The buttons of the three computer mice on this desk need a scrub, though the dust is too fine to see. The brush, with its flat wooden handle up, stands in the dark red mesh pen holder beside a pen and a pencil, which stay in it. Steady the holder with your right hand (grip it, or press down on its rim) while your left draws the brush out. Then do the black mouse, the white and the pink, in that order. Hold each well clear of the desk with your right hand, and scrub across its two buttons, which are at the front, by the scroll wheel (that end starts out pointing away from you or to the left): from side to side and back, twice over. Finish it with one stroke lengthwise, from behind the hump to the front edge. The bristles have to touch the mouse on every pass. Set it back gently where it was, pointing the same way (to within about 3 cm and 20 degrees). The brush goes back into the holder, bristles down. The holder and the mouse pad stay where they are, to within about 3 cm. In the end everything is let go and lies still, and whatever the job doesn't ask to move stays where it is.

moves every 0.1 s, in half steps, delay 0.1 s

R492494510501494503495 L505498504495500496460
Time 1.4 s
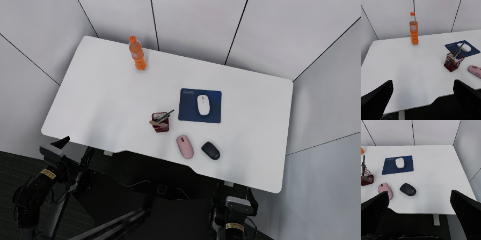C573 R547710251516551584598503479099 L409706289537549579591499458100

R485488520503488503495 L511496510491502495460
R463474549506474508500 L528490524477504486460
R445460572510462514500 L543482535467506479464
R423446593515452520500 L560478547459504472477
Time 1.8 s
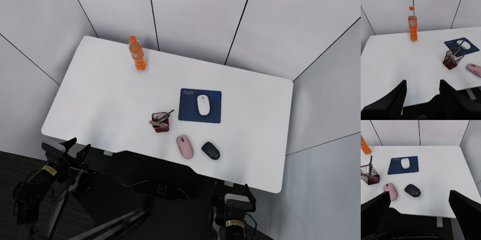C573 R544708255507551585599506488095 L411707291538555574591494458046

R412438602516450522500 L570480556453502470492
R403440605517454526500 L577490561451500469500
R398442606515458530500 L578498563450496471500
R395452602513466532500 L581506562454494474500
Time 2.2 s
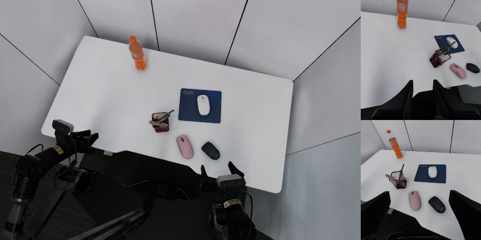C573 R529701271476546585597519517095 L421706300547568556588470462031

R393458602510472533500 L581510560455492477500
R392476599507480530500 L583520556456492481500
R394488598505488529500 L583528555455490483500
R396514592501496521500 L583540550456488486500
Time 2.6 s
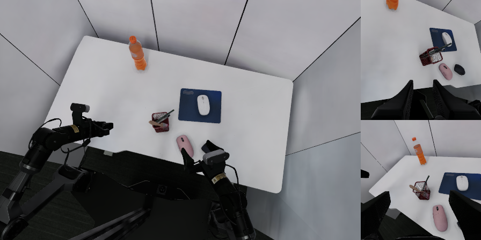C573 R508698289452537579586537535095 L435712310553577535585452478031

R398534587499502516500 L581548548456488488500
R406560575496510507500 L579556541457486490500
R412578564494514500500 L579560536458486493500
R425600549494520485500 L578564532464486495500
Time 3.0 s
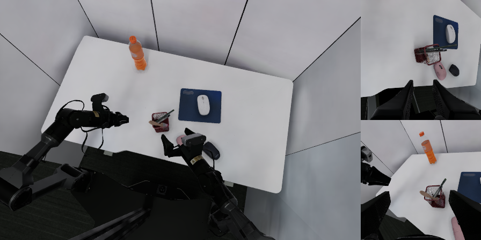C573 R493708300450539577584543533095 L445721316553583519585447495031

R436608536497522478500 L575570527468486496500
R454618519500522466500 L565562521478490497500
R465622505505522459500 L556554516486492498500
R482622496509522453500 L541536511493494496500
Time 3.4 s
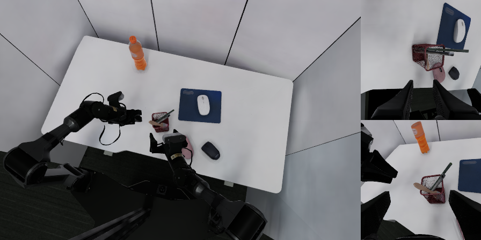C573 R481729304464548580592532522095 L455734319551585508585448510031

R494622494513520447500 L531522508497496497500
R499604508514516458500 L519508506
R500586525513510473500 L514502502
R500554532510506489500 L510498501
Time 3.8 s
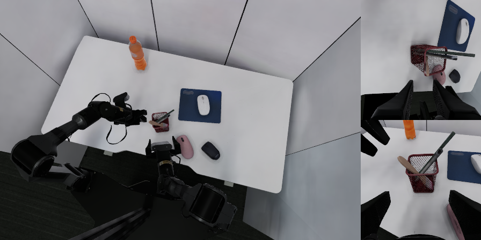C573 R480750303486552584599504514095 L459738320551586507585448512031

R497532528508502496500 L510496501
R498512520 L510496503
R498500514 L510496503
R499496510 L508496502
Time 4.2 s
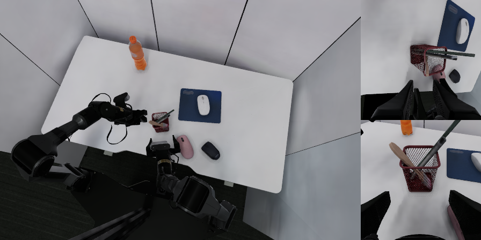C573 R479757305489551586599500513095 L459739320552585507585448512031

R499494510 L506496502
R499496510
R501496511
R502496507
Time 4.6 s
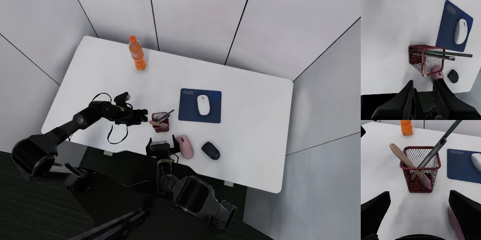C573 R479756306489550586599500513095 L460738320552585507584447513031

R501498504
hold
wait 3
R498504506 L504506501
R498506512 L508510501
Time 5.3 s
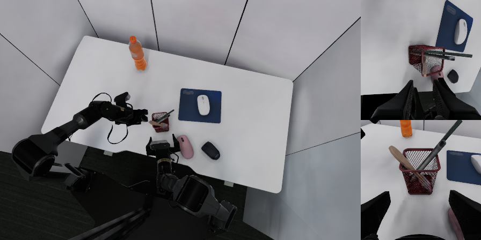C573 R479756307489549586599500513095 L460738321552585507584447513031

R494516530 L518522502499500497500
R493526546 L524532504
R490534558498502499500 L530542504498500499500
R488540561 L532550504
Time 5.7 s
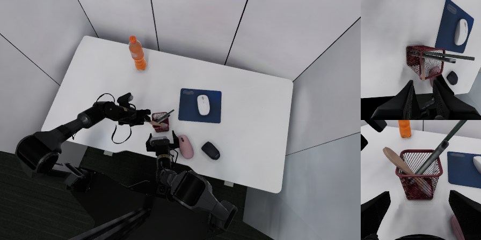C573 R479759313490548587599500512095 L464742321553584507583446515031

R490536549 L527542502
R492530537 L520532502
R493520521 L514518502
R494514513 L508512502
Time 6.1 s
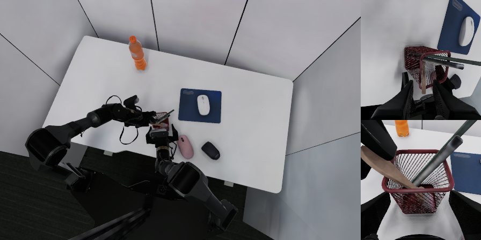C573 R478764322491548587599499511095 L468749321553585506583447515031

R497510503 L504506501
R496508499
R497506497
R497506497
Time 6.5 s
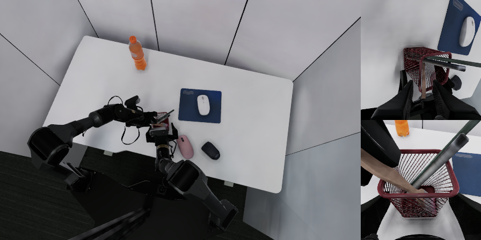C573 R478765323491548587599499511095 L468750322553585506583447515031

R497504497
R497504497
R499504497
hold
